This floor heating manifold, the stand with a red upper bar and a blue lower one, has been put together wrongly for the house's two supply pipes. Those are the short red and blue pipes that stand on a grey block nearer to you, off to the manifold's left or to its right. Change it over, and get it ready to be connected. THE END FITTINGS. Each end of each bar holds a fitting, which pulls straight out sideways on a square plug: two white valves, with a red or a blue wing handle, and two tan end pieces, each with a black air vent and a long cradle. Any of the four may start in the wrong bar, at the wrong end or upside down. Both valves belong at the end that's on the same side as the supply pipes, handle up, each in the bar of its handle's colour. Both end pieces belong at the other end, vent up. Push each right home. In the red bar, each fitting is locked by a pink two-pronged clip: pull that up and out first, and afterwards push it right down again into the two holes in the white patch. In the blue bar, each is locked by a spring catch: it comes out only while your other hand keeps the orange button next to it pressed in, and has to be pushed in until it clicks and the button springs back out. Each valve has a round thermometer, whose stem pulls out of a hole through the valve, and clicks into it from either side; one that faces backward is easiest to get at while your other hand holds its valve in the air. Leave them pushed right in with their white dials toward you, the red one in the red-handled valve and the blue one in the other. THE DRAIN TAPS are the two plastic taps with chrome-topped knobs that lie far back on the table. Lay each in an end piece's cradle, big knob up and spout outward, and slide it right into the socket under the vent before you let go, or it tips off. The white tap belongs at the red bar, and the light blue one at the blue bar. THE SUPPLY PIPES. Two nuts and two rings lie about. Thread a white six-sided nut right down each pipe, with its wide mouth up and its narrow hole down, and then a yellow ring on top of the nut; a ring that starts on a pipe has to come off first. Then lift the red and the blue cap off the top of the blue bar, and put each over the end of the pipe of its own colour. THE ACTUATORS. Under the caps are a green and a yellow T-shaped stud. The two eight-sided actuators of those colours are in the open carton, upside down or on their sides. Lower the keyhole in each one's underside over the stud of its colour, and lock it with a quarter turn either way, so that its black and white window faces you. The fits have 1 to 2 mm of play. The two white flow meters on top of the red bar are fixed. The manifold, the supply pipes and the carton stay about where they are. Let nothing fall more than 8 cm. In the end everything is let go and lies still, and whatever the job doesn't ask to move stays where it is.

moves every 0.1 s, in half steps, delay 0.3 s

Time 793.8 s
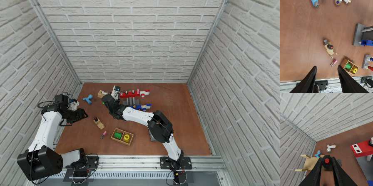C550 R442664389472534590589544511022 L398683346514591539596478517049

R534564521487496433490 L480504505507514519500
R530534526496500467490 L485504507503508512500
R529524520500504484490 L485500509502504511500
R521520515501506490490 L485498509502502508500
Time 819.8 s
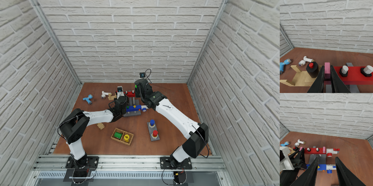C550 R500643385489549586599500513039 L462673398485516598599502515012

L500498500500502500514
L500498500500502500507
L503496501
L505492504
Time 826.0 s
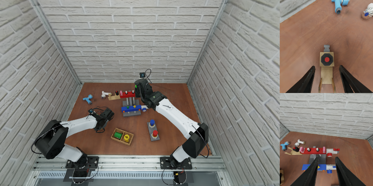C550 R500643385489549586599500513039 L416710354455577545571500571058

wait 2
L494512509502500499500
L489522521502502496500
L486532527
L483540529502502496500
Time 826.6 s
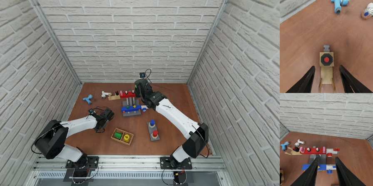C550 R500643385489549586599500513039 L416710354455577546572500570058

L488540526
L487536522
L492526510497502495500
L492520495493500497500
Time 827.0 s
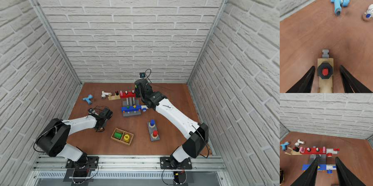C550 R500643385489549586599500513039 L412714358454576547571499570058

L497516490492500498500
L498516489492498498500
L498516489492498498500
L498516489493498497500
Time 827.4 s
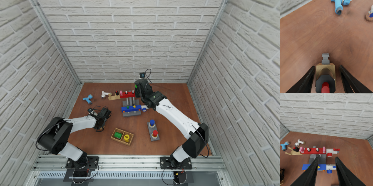C550 R500643385489549586599500513039 L411716360455575548572499570058

L499512491495498496500
L500512493495498496500
L500512493
L499510494
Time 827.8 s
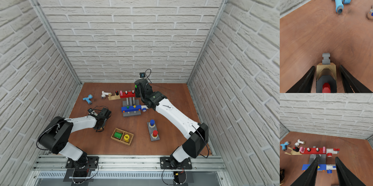C550 R500643385489549586599500513039 L411716359454576547572500570058

L497506495
L498502497
hold
hold
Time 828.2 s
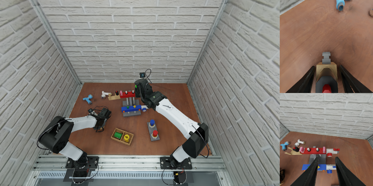C550 R500643385489549586599500513039 L411718359455577545572501570058

hold
hold
L500500500500500500460
L500500500500500500460
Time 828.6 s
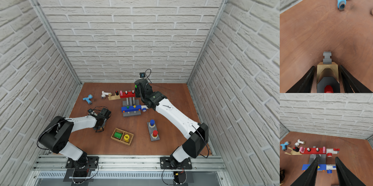C550 R500643385489549586599500513039 L411718358455577545571500570058

L500500500500502500460
L500500500501500502463
L500500500501500502463
L500500500500500500463
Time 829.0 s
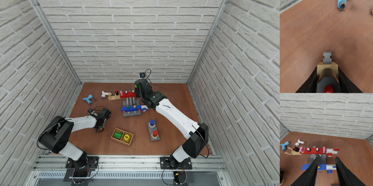C550 R500643385489549586599500513039 L411718358455578545571500570037

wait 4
L497482495497500502490
L495466491
L508450498490522503490
L524434509488544503490
L553430533487578501490
L574436549486604499490
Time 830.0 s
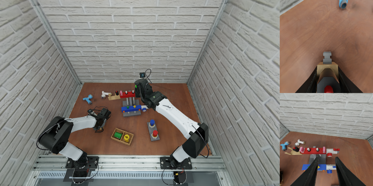C550 R500643385489549586599500513039 L410717356454579542572505569037

L585450551486616499490
L594456555491622496490
L598454553499622491490
L598450550505622485490
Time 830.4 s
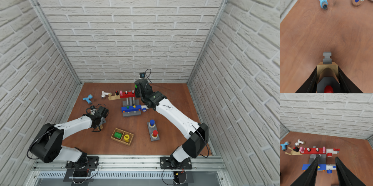C550 R500643385489549586599500513039 L416711358472584547593510536037

L597444549512620481490
L597440549517620478490
L595440548520620476490
L591444546520620476490
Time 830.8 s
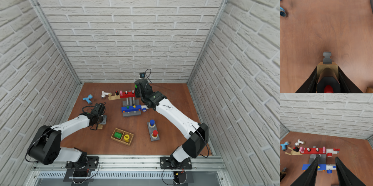C550 R500643385489549586599500513039 L426711360501590544598507483037

L586450542522618475490
L583452534521618473490
L579454527522616470490
L578456521524614469490
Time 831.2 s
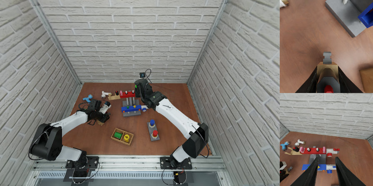C550 R500643385489549586599500513039 L435708365531588536578499437037

L570460516525604468490
L565462510523594468490
L554468519519562477490
L545472531514534485490
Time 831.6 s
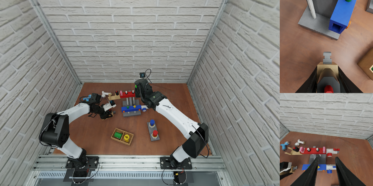C550 R500643385489549586599500513039 L443706369553583518538496408037

L536472525512516488490
L530470519511510487490
L526472512509510488490
L524472513509508488490
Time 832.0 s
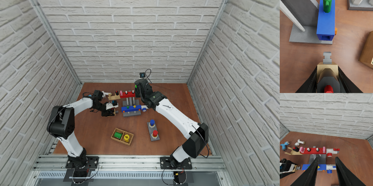C550 R500643385489549586599500513039 L447706372558581509518498402037

L522472513509508488490
L522472513509508488490
L521474511507508489490
L517482509505506490490
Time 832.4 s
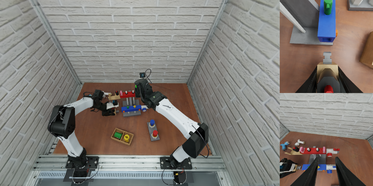C550 R500643385489549586599500513039 L447706372559580509517498402037

L511490503503504493490
L504498500
hold
hold
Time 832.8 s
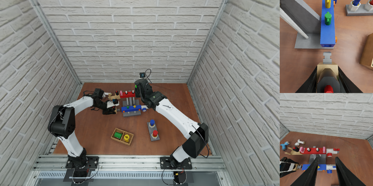C550 R500643385489549586599500513039 L450703374563577509514501401037

hold
hold
L511504503
L521504504502500499490
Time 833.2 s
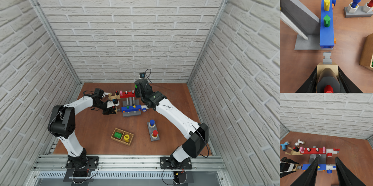C550 R500643385489549586599500513039 L450702374564577509514501401037

L519504505
L509502504
L500502504
L498502504496494500490
L497502502496494500490
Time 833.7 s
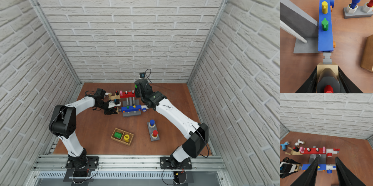C550 R500643385489549586599500513039 L454703374564576509511503401037

L497502502496494500490
hold
hold
hold
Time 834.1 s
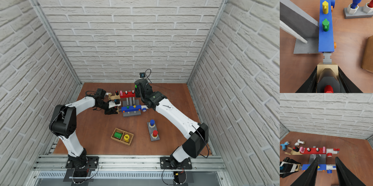C550 R500643385489549586599500513039 L454703374564576509512502401037

hold
L501498502
L505498504
L509498504
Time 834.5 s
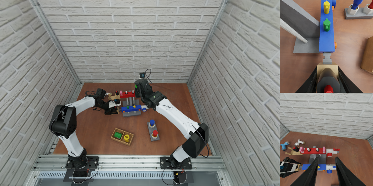C550 R500643385489549586599500513039 L454703374564576509513500401037

L512498504
L509500504
L506500506
L501502506
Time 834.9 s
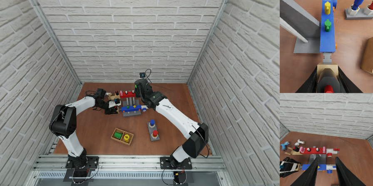C550 R500643385489549586599500513039 L454703374564576509514500401037

L500502504
hold
hold
hold
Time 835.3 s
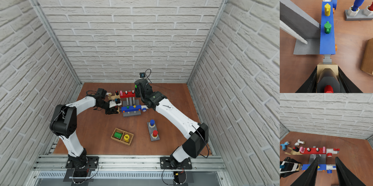C550 R500643385489549586599500513039 L455703374564576509514500401037

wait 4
L508500505
L516500507
L522500510503498501490
L522500510
L523500507
L527500507
L524502509
L514502508
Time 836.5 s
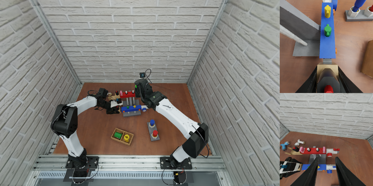C550 R500643385489549586599500513039 L457703374564577509514499401037

L506502506
L506502506
L506502506
L506502506
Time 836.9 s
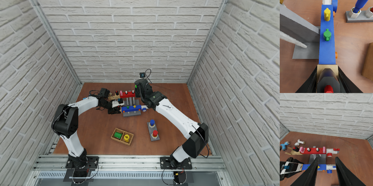C550 R500643385489549586599500513039 L459703375563577510514501401037

L506502506
L506502506
L506502506
L506502506
L506502506
L506502506
L506502506
L506502506502500499517
L506502506502500499517
L506502506502500499516
L498500497
L492500491
L491500489
L494500490
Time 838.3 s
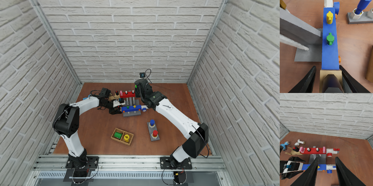C550 R500643385489549586599500513039 L461703377564576512514503401053

L494500490
L496498493
L482482490496502500500
L468466486
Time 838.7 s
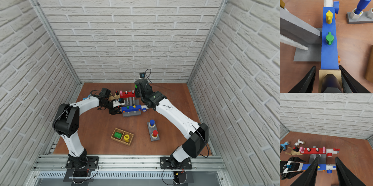C550 R500643385489549586599500513039 L461703376564576511514502401053

L453448480496504500500
L446434472496504498500
L440412473508488493500
L435402474519472489500
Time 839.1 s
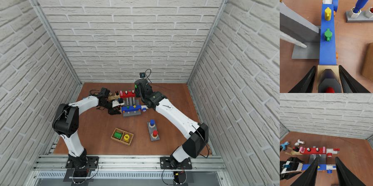C550 R500643385489549586599500513039 L457702375562578508515498401053

L408416495520446479500
L384436521515424470500
L379486571498418473500
L390522600484424477500
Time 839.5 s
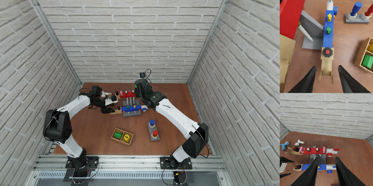C550 R500643385489549586599500513040 L445688372563575521527504404053

L410550625477426488500
L412564637474420499500
L411558650484406512500
L402550660493392519500
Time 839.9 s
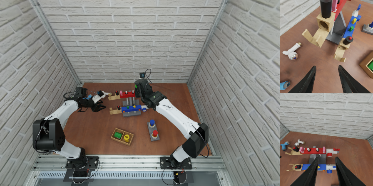C550 R500643385489549586599500513040 L426690383557571541563494423053

L408546649501392521500
L420546637506396522500
L456544597505430516500
L483538564502460508500
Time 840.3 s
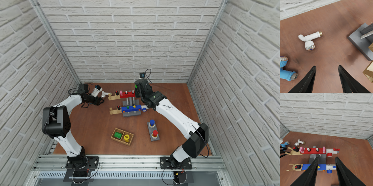C550 R500643385489549586599500513040 L414700404529580552591493459053

L492518537505480504500
L492504526507488503500
L494496520507492503500
L495496519507494503500
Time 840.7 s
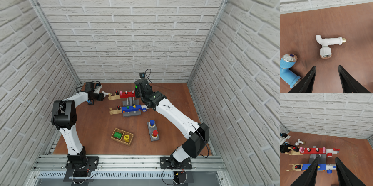C550 R500643385489549586599500513040 L411708414511583555598498482053

L497498518507494503500
L497502514507494503500
L497504511504496502500
L498502508
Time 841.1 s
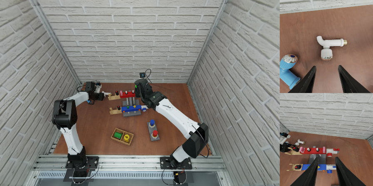C550 R500643385489549586599500513040 L410707415510582556599498484053

L498504504
hold
hold
hold
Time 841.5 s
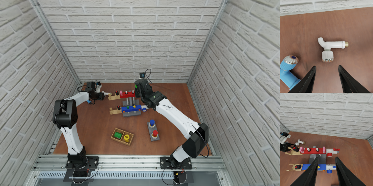C550 R500643385489549586599500513040 L410708416508581557599500486053

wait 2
L503512510501500497508
L507528519500498496508
L509538530500498496505
L508540533
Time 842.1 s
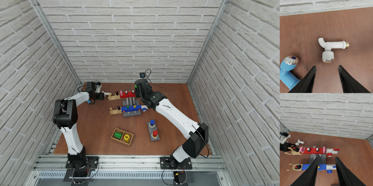C550 R500643385489549586599500513040 L410708416508581558599500486056

L507532531
L505524527
L503512517
L502506508502500499500
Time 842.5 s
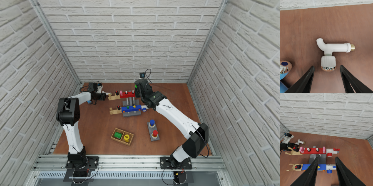C550 R500643385489549586599500513040 L410716421508582557599498487060

hold
hold
hold
hold
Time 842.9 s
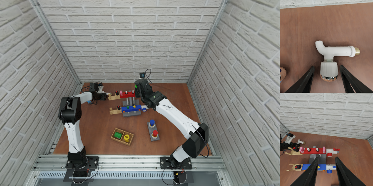C550 R500643385489549586599500513040 L411717422508581557599498488060

R500500500500500500509 L503500501499502498460
R500500500500500500509 L503500501499502498460
R500500500500500500505 L502500499499502498460
L501500497499502498463
L501502497499502498463
